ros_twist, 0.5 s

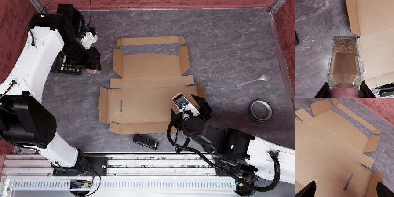R 209 -79 133, 78 30 -55, 52 -80 30, 85. L 347 250 158, 3 -18 -98, -17 -97 17, 46. Camera 19 38 786, 31 1 -95, 0 -100 -2

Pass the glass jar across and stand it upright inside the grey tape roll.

right_twist: {linear: {x: 0.018, y: 0.080, z: 0.010}, angular: {x: 0.03, y: -0.25, z: 0.08}}
right_gripper: {position: 0.085}
left_twist: {linear: {x: -0.005, y: -0.125, z: 0.015}, angular: {x: -0.20, y: 0.18, z: 0.36}}
left_gripper: {position: 0.000}
